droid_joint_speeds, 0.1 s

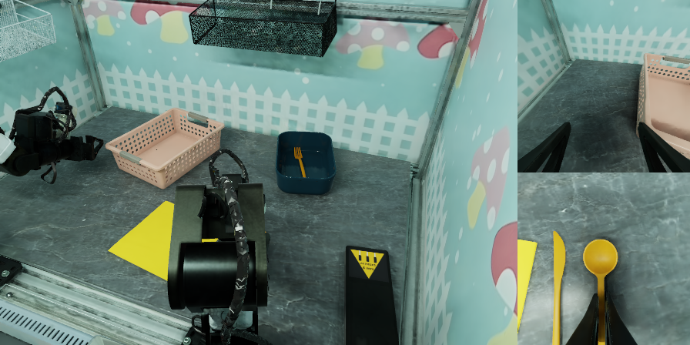R joints 23 65 21 -19 10 18, 229 -245 15, 48 0 -88, 2 -100 2, 7. L joints -3 88 21 46 -9 -4, 388 318 95, 93 12 -34, 14 -99 2, 91. Camera -298 -460 656, 76 28 -59, 35 -94 0

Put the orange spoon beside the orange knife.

[0.00, 0.01, 0.01, -0.03, 0.00, 0.01, 0.70, 0.00, 0.00, 0.00, 0.00, 0.00, 0.00, 0.00]
